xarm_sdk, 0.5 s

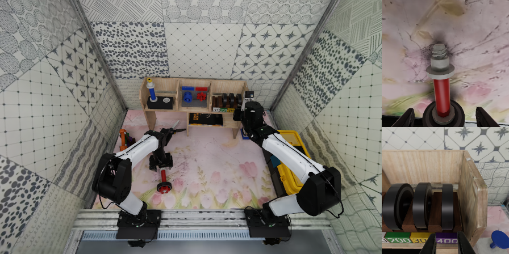R 458 -196 323, 95 -5 -29, -5 -100 0, 25. L 224 211 86, -14 -4 -99, 15 -99 1, 69. Camera -122 72 881, 62 -1 -78, 0 -100 1
right.set_servo_cartesian([457.6, -196.2, 323.1, 179.5, -72.9, -2.6])
right.set_gripper_position(232)
left.set_servo_cartesian([223.5, 211.4, 86.0, 179.2, 8.2, 8.7])
left.set_gripper_position(645)

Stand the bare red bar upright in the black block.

right.set_servo_cartesian([457.8, -196.2, 323.3, 179.5, -72.9, -2.6])
right.set_gripper_position(226)
left.set_servo_cartesian([205.7, 214.1, 77.9, 180.7, 10.8, 10.0])
left.set_gripper_position(658)
